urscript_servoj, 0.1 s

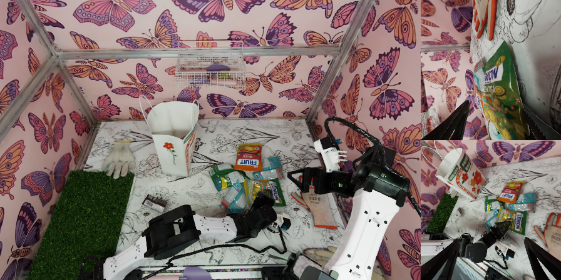R joints -34 66 83 -90 -49 -35, 223 -303 315, 59 52 -62, 30 -85 -42, 94. L joints -75 140 93 18 -37 72, 270 -256 44, 77 -49 -40, -33 22 -92, 69. Camera -112 -30 898, 63 -1 -78, -2 -100 0
servoj([-0.5880, 1.1509, 1.4524, -1.5646, -0.8559, -0.6025]) # right
rq_move(0) # right
servoj([-1.3023, 2.4480, 1.6277, 0.3123, -0.6522, 1.2586]) # left
rq_move(66) # left

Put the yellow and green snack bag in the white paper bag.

servoj([-1.2930, 2.4532, 1.6334, 0.2939, -0.6336, 1.2572]) # left
rq_move(64) # left
